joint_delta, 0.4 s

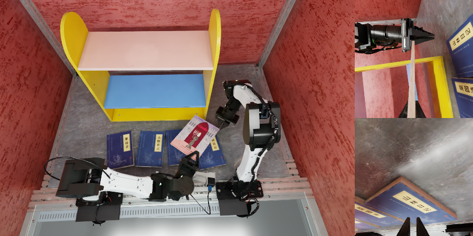R joints 0 110 78 -75 -16 32, 284 -258 70, -27 27 -93, -56 -82 -7, 8. L joints -93 100 49 28 -58 73, 122 -119 171, 82 -53 -20, -15 14 -98, 5. Camera -125 -50 919, 49 0 -87, -4 -100 -2

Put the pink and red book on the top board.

R392359319610330301516 L463424576388414601495
